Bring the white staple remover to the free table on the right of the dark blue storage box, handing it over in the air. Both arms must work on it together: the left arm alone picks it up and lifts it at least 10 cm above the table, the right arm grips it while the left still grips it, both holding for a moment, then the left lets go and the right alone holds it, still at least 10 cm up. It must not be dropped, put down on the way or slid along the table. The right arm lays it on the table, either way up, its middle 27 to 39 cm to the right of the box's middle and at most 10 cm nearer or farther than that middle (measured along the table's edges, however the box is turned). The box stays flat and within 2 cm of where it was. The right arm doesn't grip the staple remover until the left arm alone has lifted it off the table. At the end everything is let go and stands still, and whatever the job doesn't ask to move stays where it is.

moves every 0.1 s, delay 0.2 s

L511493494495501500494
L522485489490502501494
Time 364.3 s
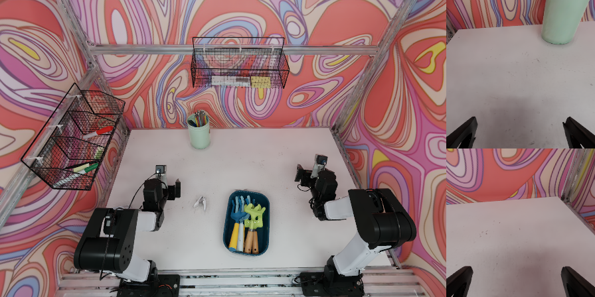C550 R595697387514530594599502485097 L441704377499547589600508496096

L527482486484502501492
L526484488480502502495
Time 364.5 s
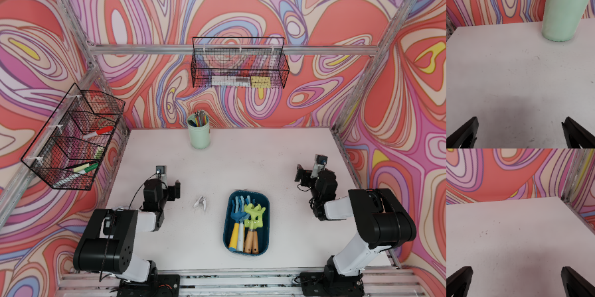C550 R595697387514530594599502485097 L441704376499548588600508496094

L519499483474501503493
L518513476469501504500
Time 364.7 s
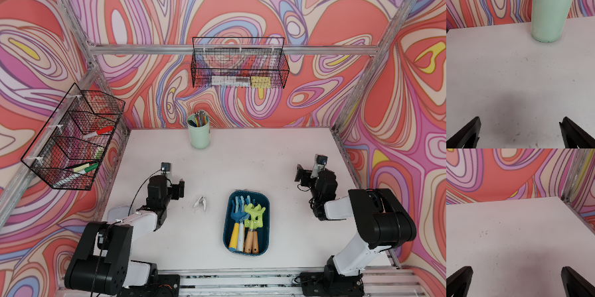C550 R595697387514530594599502485097 L448698375503552585599509491088

L518515472468501504493
L519511473469501504500
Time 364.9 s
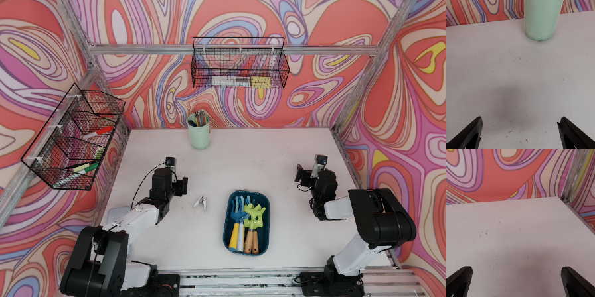C550 R595697387514530594599502485097 L452696374504561579599509488083

L519510475469501504493
L519510473469502504500
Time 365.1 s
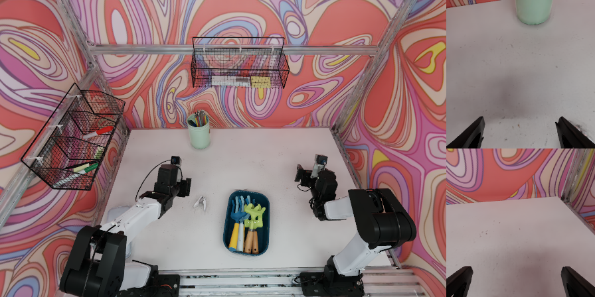C550 R595697387514530594599502485097 L456697371505571570598509485079

L518510472469502504500
L519509471469502504500
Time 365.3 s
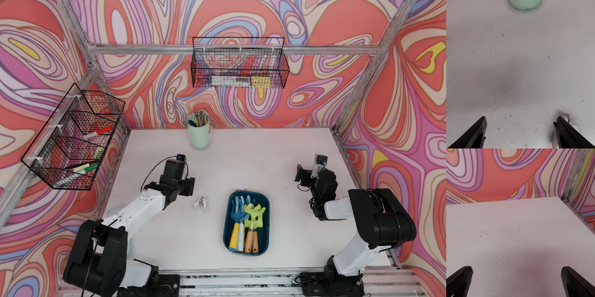C550 R595697387514530594599502485097 L460697369505580560598508482075

L520508471469502503500
L521507471469502503500
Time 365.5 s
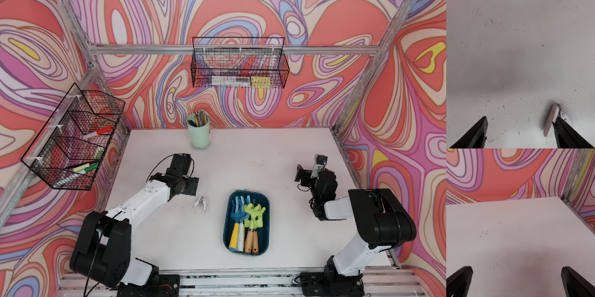C550 R595697387514530594599502485097 L463698367504587549597507479074

L521507470470503503500
L520507470471503503500
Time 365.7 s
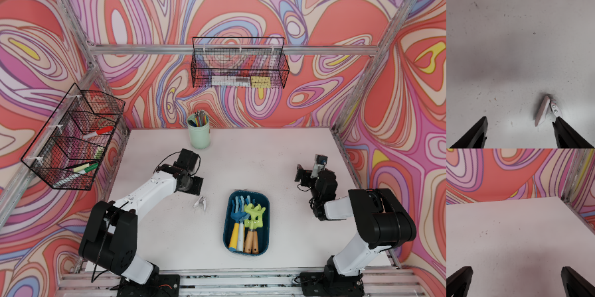C550 R595697387514530594599502485097 L467699365503593536597506476074

L513505473477502503500
L509506475482500502500
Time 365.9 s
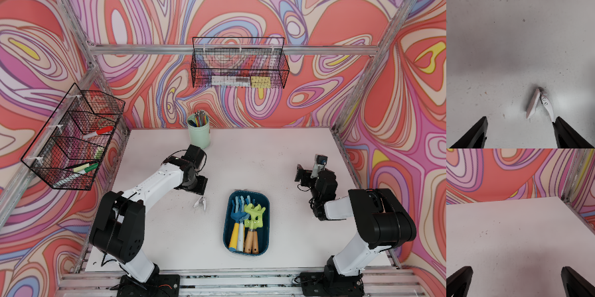C550 R595697387514530594599502485097 L471700363502597524596504473074

L506507478487499502500
L507507483489499501500
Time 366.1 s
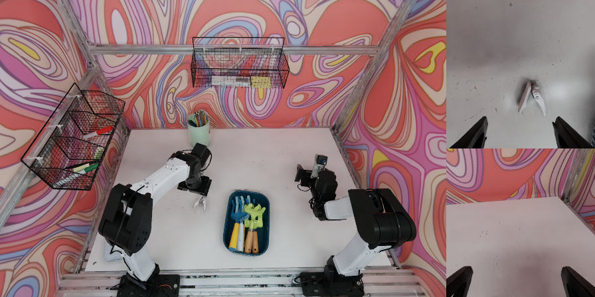C550 R595697387514530594599502485097 L474701361502599515596502471074

L508506487491500501500
L508504490493500501500
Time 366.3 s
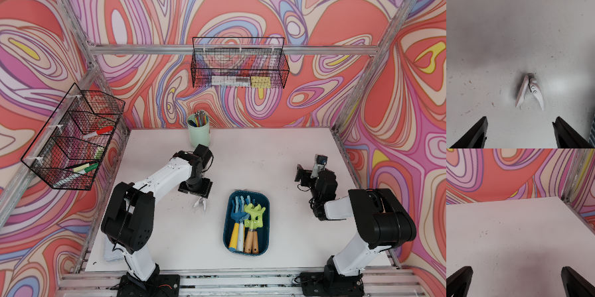C550 R595697387514530594599502485097 L474702359501599511596502471074

L508503491494500501500
L508503491494499501500
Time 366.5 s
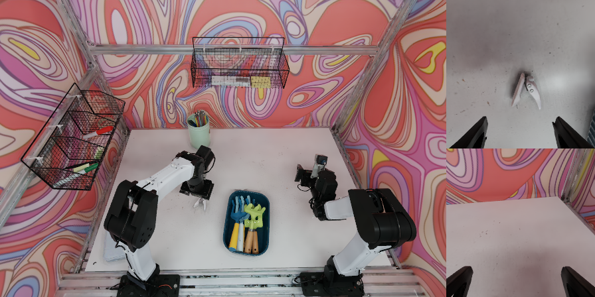C550 R595697387514530594599502485097 L476704357501600507596501471074

L507504492494499501500
L505502493495499501500
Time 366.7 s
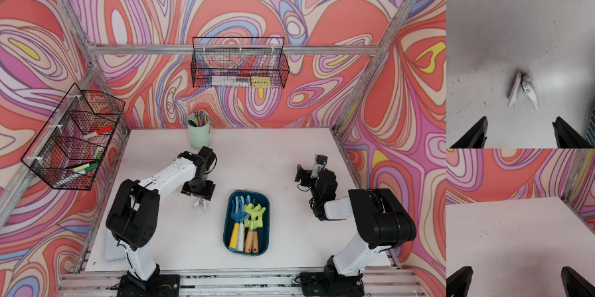C550 R595697387514530594599502485097 L477704356501600505595501470074

L503500493495499501500
L501498494496499500500
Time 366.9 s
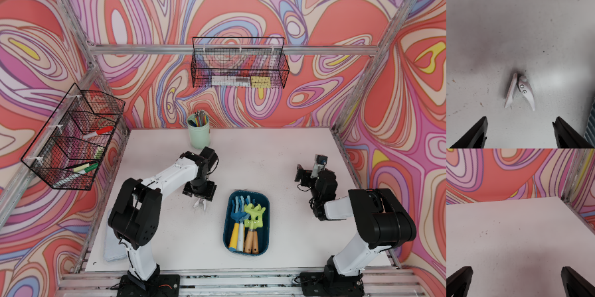C550 R595697387514530594599502485097 L478705356500600504595501470074

L501498495497499500500
L500499495497499501500
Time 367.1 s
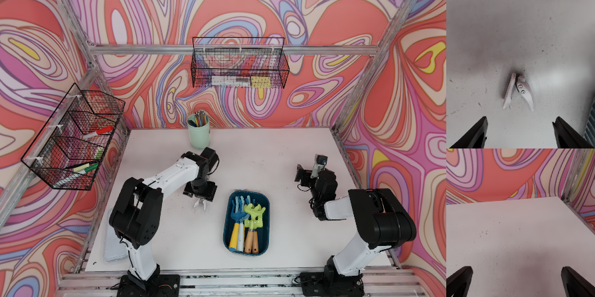C550 R595697387514530594599502485097 L479706356500600503595501470074

L500499495497499501500
L500499495497499501500
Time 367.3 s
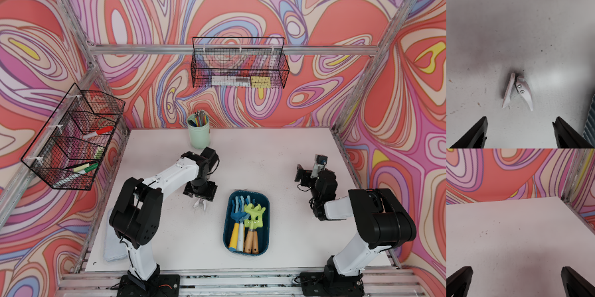C550 R595697387514530594599502485097 L479706356501600503595500470074

L500499497
L500500497
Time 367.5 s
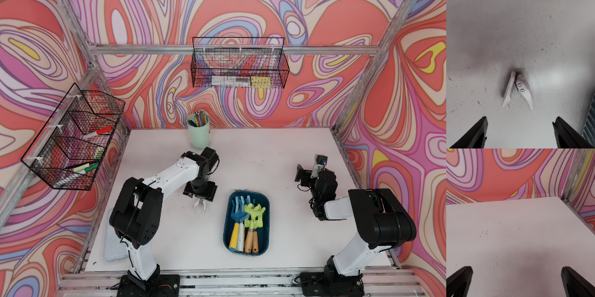C550 R595697387514530594599502485097 L479705355500600502596500471074

hold
hold
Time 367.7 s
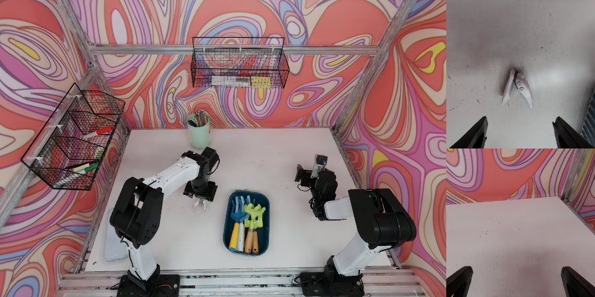C550 R595697387514530594599502485097 L479705355500600501596500471074

hold
hold
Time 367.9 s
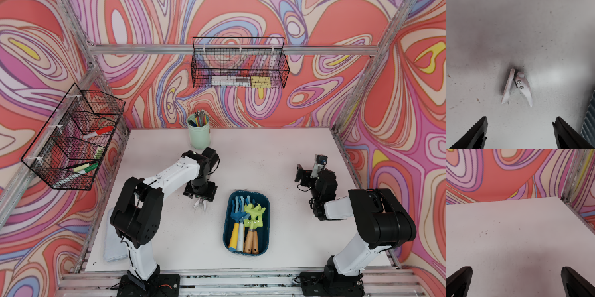C550 R595697387514530594599502485097 L479705354500600500596500471074

hold
L500510505500502500500
L499518508500503500500
L499523511500504500500
